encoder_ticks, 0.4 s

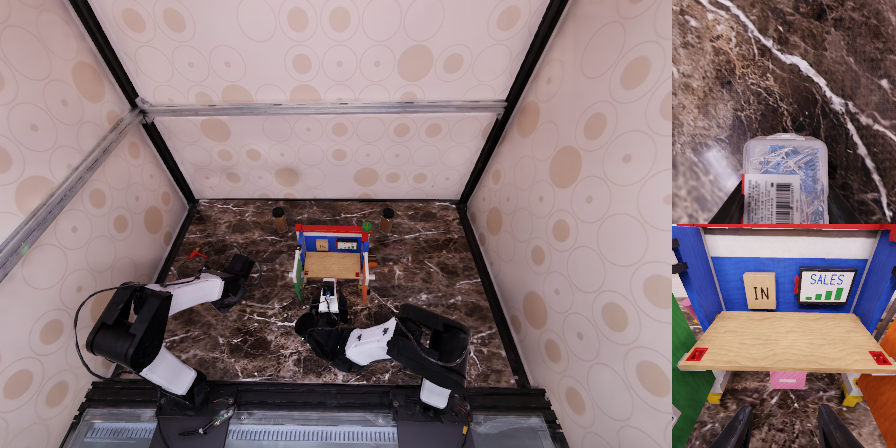R joints 69 99 36 30 66 31, 269 -39 113, 97 -2 -23, -2 -100 0, 46. L joints -17 93 42 -28 -28 -66, 288 301 18, 30 40 -87, 80 -60 -1, 49. Camera -121 -72 885, 64 2 -77, 2 -100 -1
2829,3170,2458,2386,2793,2396,46,1852,3105,2531,1724,1726,1293,49

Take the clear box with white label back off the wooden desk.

2813,3182,2458,2418,2776,2377,46,1852,3106,2531,1726,1723,1293,64
